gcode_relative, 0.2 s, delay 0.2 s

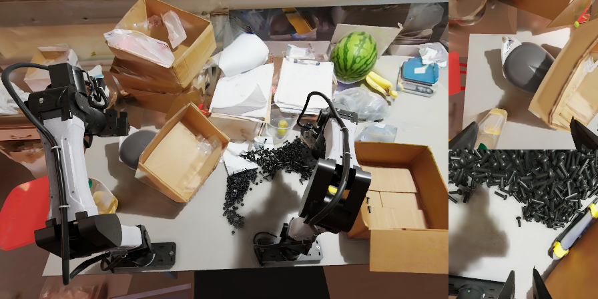R 229 -328 124, 1 -1 -100, 22 -97 2, 16. L 273 280 312, 48 2 -88, 3 -100 -1, 92. Camera -177 -34 865, 55 0 -83, -3 -100 -2

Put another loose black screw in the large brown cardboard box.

T1 G91 G1 X-0.6 Y-0.8 Z-19.6 A-0.1 B-0.2 C0.1 S15.7
